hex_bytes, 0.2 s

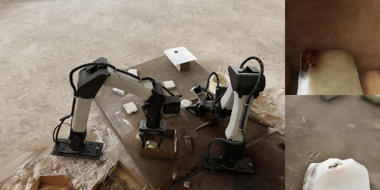R 242 902 869, -73 44 52, 59 1 81, 51. L 40 857 602, -3 94 -35, 99 -1 -12, 58. Camera 919, 0 69 72, 100 0 0

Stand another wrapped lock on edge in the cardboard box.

9BD79074B72E78D7FBAD68207F26C983A8CD82665C
